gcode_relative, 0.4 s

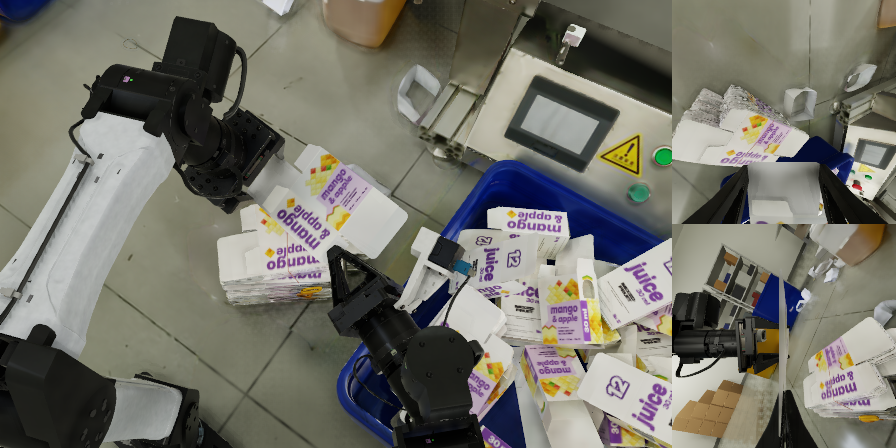R 264 150 230, 37 93 -4, 41 -20 -89, 3. L 301 301 213, 42 -9 -90, 90 -7 43, 63. Camera 59 -5 802, 37 28 -89, 61 -79 0

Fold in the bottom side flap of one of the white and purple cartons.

T1 G91 G1 X-2.6 Y1.4 Z3.8 A-3.7 B-18.0 C3.0 S1.8
T2 G91 G1 X1.6 Y3.2 Z-1.2 A-11.8 B0.7 C-5.5 S59.7
